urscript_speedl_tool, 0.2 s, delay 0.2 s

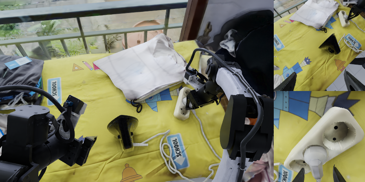R 223 809 409, -28 96 1, 87 25 43, 46. L -149 557 204, 31 75 59, 88 0 -47, 83. Camera 854, 0 86 51, 100 0 0

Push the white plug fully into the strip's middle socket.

speedl(in_tool([-0.021, -0.030, -0.148, -0.03, 0.00, -0.03]), a=5) # right
rq_move(127) # right
speedl(in_tool([0.000, 0.000, 0.000, 0.00, 0.00, 0.00]), a=5) # left
rq_move(24) # left
